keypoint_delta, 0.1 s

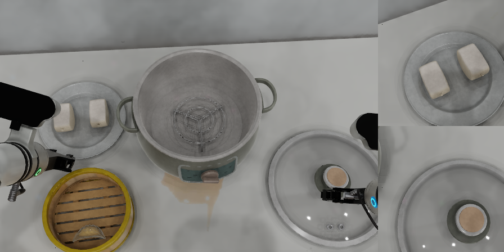R 279 684 195, 3 96 27, 100 0 -10, 62. L -246 710 282, 2 91 42, 96 11 -27, 26. Camera 796, 0 90 44, 100 0 0

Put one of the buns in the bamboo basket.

R500500500496500500505500500 L495508513500494513488497501
